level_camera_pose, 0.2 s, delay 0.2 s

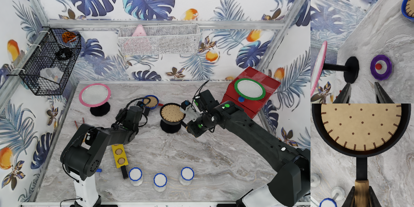R 161 704 417, -30 92 26, 77 7 64, 20. L -161 790 569, -34 43 83, 64 76 -13, 39. Camera 874, 0 78 62, 100 -1 0
R540676354470592526577507564020 L460698392466543583564576487039

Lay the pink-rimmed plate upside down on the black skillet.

R540676359473590534579500561000 L450691390449524583531595492037
